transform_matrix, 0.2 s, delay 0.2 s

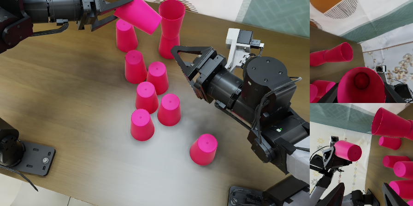R 223 -51 201, 54 82 -18, 11 -29 -95, 64. L 298 86 245, 47 -84 -28, -20 -41 89, 61. Camera -96 -68 705, 39 9 -92, 21 -98 -1
right matrix: 0.835 0.114 0.538 0.223 -0.491 -0.286 0.823 -0.051 0.248 -0.951 -0.183 0.201; gripper: 0.064
left matrix: 0.858 -0.201 0.472 0.298 0.365 -0.408 -0.837 0.086 0.361 0.891 -0.277 0.245; gripper: 0.061

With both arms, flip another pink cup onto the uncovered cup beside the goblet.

right matrix: 0.850 0.345 0.399 0.210 -0.181 -0.520 0.835 -0.048 0.495 -0.781 -0.379 0.182; gripper: 0.063
left matrix: 0.836 -0.293 0.463 0.307 0.148 -0.693 -0.706 0.101 0.528 0.659 -0.536 0.224; gripper: 0.059
